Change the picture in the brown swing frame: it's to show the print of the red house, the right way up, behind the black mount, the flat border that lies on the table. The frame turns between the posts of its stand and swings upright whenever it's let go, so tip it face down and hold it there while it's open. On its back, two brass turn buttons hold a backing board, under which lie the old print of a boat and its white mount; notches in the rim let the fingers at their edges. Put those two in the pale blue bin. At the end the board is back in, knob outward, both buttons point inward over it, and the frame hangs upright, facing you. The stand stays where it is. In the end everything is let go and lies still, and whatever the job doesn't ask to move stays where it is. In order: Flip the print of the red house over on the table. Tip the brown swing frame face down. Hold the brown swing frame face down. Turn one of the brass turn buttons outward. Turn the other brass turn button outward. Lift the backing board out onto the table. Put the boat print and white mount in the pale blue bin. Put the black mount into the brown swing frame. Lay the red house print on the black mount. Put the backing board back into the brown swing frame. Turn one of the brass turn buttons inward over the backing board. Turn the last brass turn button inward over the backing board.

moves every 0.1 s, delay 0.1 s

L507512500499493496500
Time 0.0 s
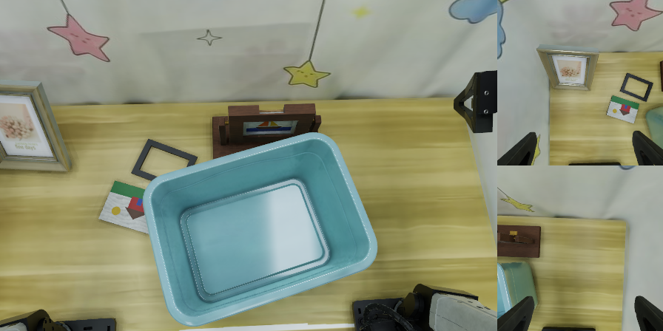C571 R582608309497589546600500508094 L408605298498587549600501503094

L515524499497486493500
L520534499496480490500
L521531500498476489500
L517528501500472489500
L516527502501471489500
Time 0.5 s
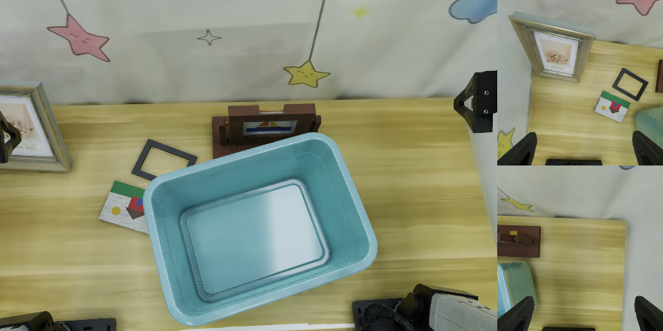C571 R582608309497589546600500508094 L416620296500592539598491520094

L517529503501470489500
L518529504501470489500
L518530504501470489500
L518530504501469489500
L519530504501468490500
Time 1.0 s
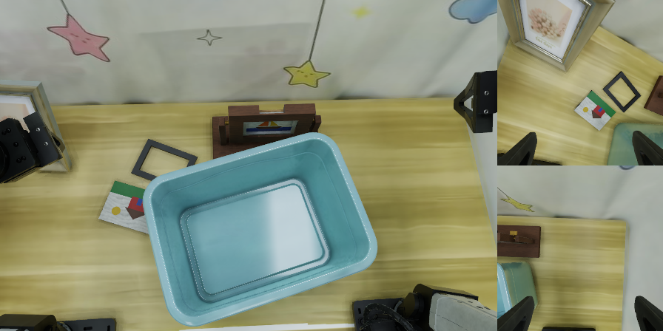C571 R582608309497589546600500508094 L424635296501594533585482550094

L519530504501468491500
L519531505501468492500
L518534505501468492500
L519536505500468493500
L519538505499467493500
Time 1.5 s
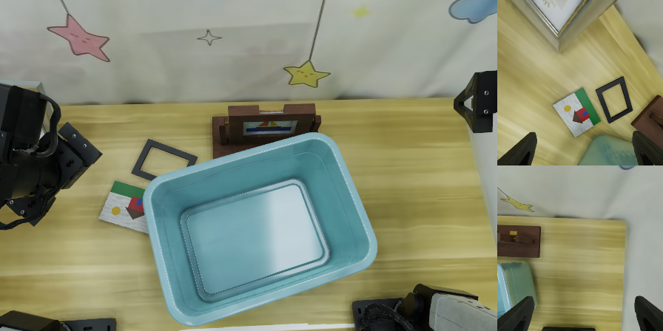C571 R582608309497589546600500508094 L434649295500595530562476575094

L519538505499468494500
L516537504499469495500
L510527504500475496500
L505524502498481499500
L500522500496486501500
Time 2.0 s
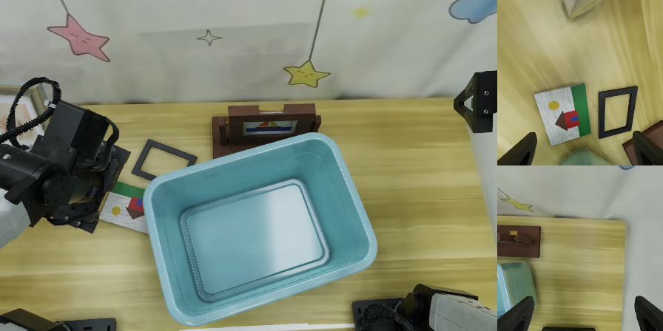C571 R582608309497589546600500508094 L441662295499596527536476590094

L499524497494490503500
L497521495494493504500
L496517494494495504500
L495514494494497504500
L495514493494498505500
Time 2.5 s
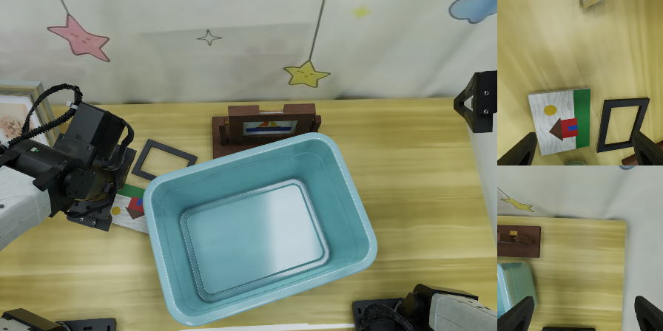C571 R582608309497589546600500508094 L442669296496598521529481594094

L495514492494498505500
L494513492494498505500
L494513492494498505500
L494512492494499505500
L494508493495499504500
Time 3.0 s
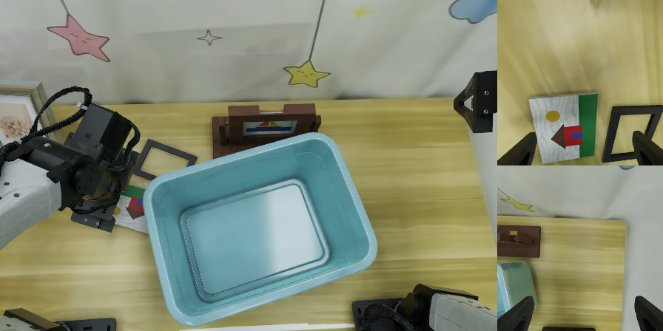C571 R582608309497589546600500508094 L442672295494598516529486595094

L494506493496499504500
L495504494497499503500
L495504494497499503500
L495504494497499503500
L495504494497499503500
L494504494497499503500
L494504494497499503500
L495503494497499503500
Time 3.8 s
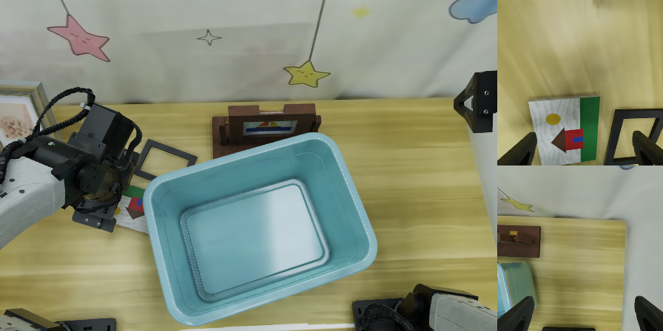C571 R582608309497589546600500508094 L442673295493599515529487595094

L496503494497499503500
L496502494498499503500
L496502494498499502500
L496502494498500502500
L496502494498500502500
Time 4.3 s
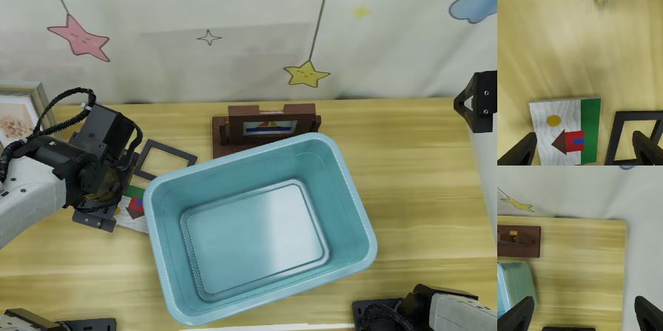C571 R582608309497589546600500508094 L441673295492599515528488595094

L497501494
L497501495
L497501495
L497501495
L497501495
L497501495
L497501495
L497501495
L498500495
L498500496
L499500496
L499502494497500501500
L499503492497501501500
L498506491495501502500
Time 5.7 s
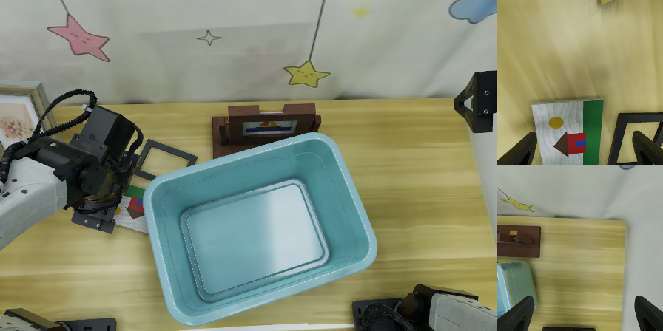C571 R582608309497589546600500508094 L441674294491599515529488595094

L497509491494500502500
L497509493494500502500
L497509492494500502500
L498508493494500502500
L498508493495500502500
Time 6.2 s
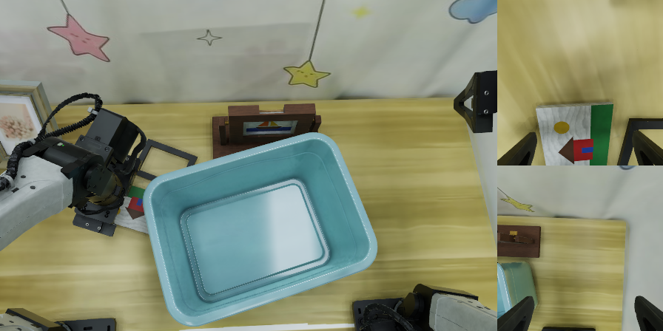C571 R582608309497589546600500508094 L441677293490599510529493595094

L497509492494500502500
L497509492494500502500
L497508492494500502500
L497509492494500502500
L497509492494500502500
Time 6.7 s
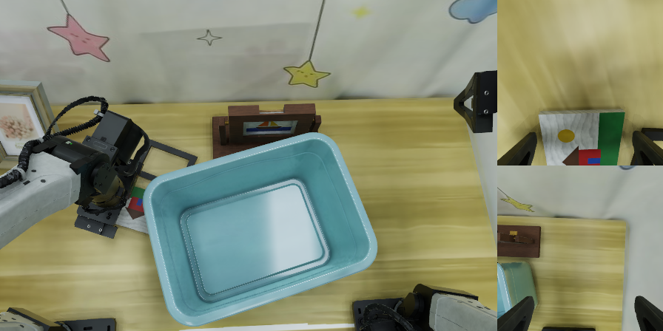C571 R582608309497589546600500508094 L440680292488599506529498596094

L497508492494500502500
L497508492494500502500
L500500500500500500500
hold
L500499500
hold
R492499498504493500500 L500499500500500500466
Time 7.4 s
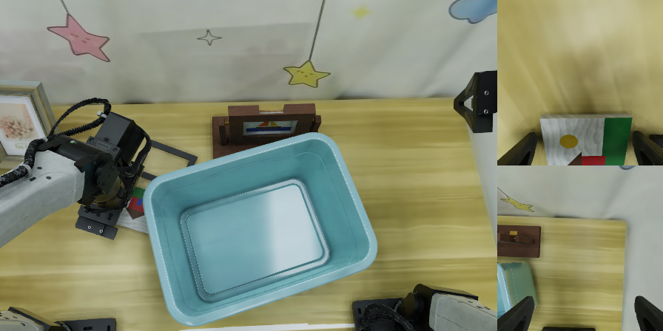C571 R582608309497589546600500508094 L440681291487599504529500596094

R483498497509487501500 L500499500500500500466
R476497495513481501500 L498484500501498498481
R471492494516478502500 L497470501502497496481
R476489497515482502500 L497467502502497496481
R476490499514482502500 L496458506505493491490
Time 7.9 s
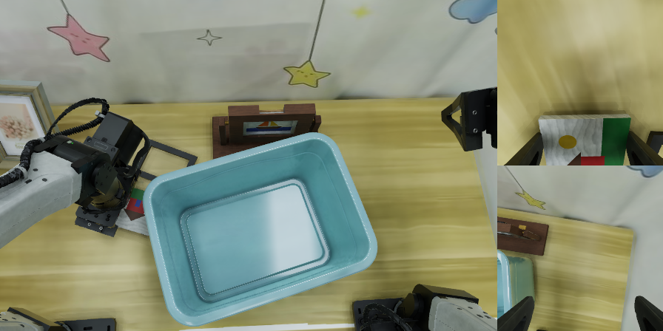C571 R577609306489584553597498524094 L439677291487599505529499596079

R476492499514481502500 L494454507506491487490
R477493498513482502500 L494457504505491486490
R476491497515482501500 L497453505507491484490
R474490497516481501500 L500452505508492483490
R476491497515482501500 L501457504507494484490
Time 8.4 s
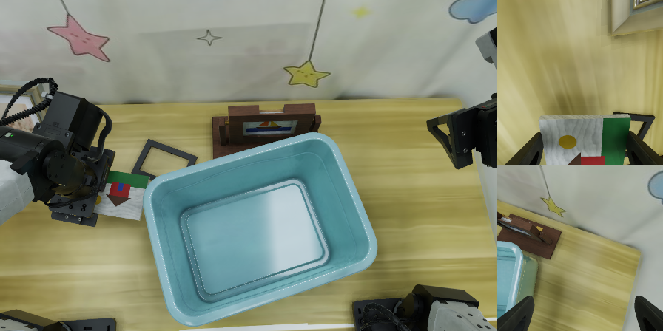C571 R570609305478577560591494541094 L435663293499599513515487598079

R476490497516482501500 L503454505510495483490
R474490497517480501500 L505452506511496481490
R477491497514482501500 L506457506511497483490
R476490496516481501500 L508452508514499482490
R474490496518480500500 L511449508516500481490
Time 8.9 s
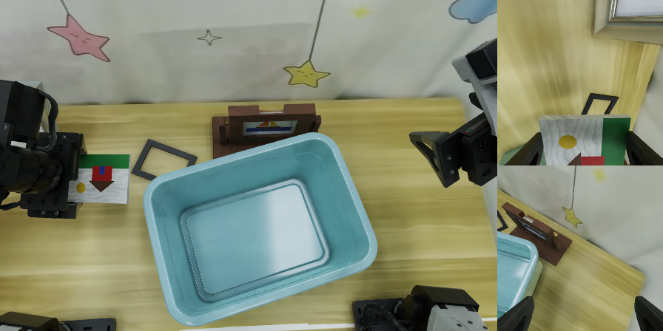C571 R564609304468569565582487555094 L433649295512596525503474597079

R477491495515483501500 L510456507514501484490
R476489494517482500500 L514452509517503483490
R474488495519480500500 L517450509520505482490
R471491492520477500500 L520446510523508480490
R470489491521476500500 L523442510526510480490
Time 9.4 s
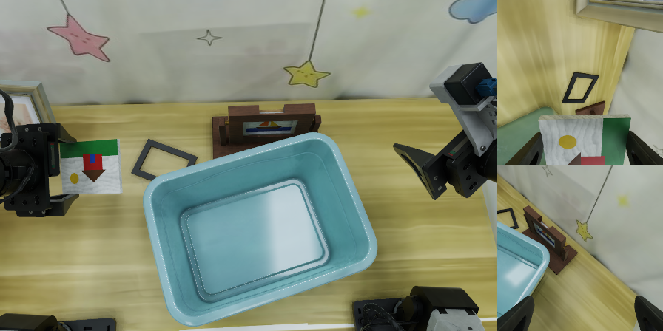C571 R557609301455559567569475568094 L435638295527588539495461592079

R470488491523476499500 L528442513528513480490
R470488490523475499500 L531443515530515481490
R470488489524476499500 L533447514531517482490
R471487489524476500500 L534451512531519483490
R471488488524476500500 L536456509529521484490
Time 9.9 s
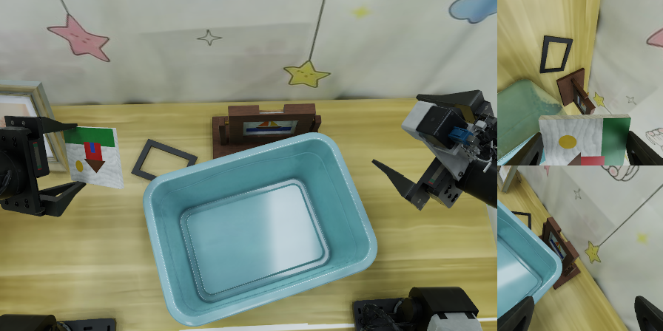C571 R548610298439546565549458576094 L443625296548570553495442581079

R472487488525476500500 L538457508529522484490
R472488487525476500500 L540458506530523485490
R472488485525476500500 L542458503531525486490
R473488484525476500500 L542457501531526486490
R473488484526477500500 L541457500531526486490
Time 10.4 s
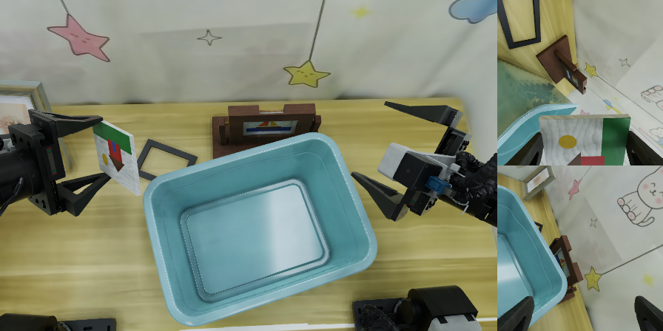C571 R539610295425533557529439574094 L455620297568551553501427569079

R474489483526477501500 L542459498531527487490
R475490483526477501500 L542461496530528487490
R476489482526477501500 L542463495530528487490
R476489481526477501500 L541466494529528487490
R476490480526477502500 L541468492528528487490
